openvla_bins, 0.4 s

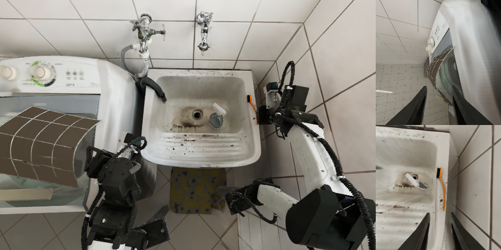R 300 -52 703, -2 -19 98, 100 -7 1, 36. L -271 79 519, -70 -51 50, 35 36 86, 45. Camera 1038, 0 -32 -95

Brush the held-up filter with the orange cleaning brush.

133 129 141 130 129 132 99 123 128 131 128 107 145 120
